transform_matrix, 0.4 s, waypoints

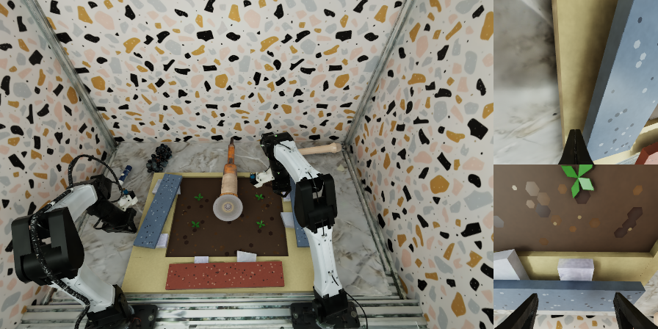R 423 -215 94, -2 -23 -97, 100 -2 -2, 73. L 267 329 65, -2 -31 -95, 0 -95 31, 0. Camera -125 -61 897, 64 -2 -77, -2 -100 1
right matrix: 0.015 1.000 -0.022 0.423 0.974 -0.019 -0.228 -0.215 -0.228 -0.018 -0.974 0.094; gripper: 0.073
left matrix: 1.000 0.001 -0.021 0.267 -0.005 -0.952 -0.306 0.329 -0.021 0.306 -0.952 0.065; gripper: 0.000

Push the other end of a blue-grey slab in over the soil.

right matrix: 0.014 1.000 -0.019 0.423 0.974 -0.018 -0.225 -0.215 -0.226 -0.015 -0.974 0.095; gripper: 0.074
left matrix: 1.000 -0.004 -0.011 0.260 -0.006 -0.971 -0.240 0.339 -0.010 0.240 -0.971 0.051
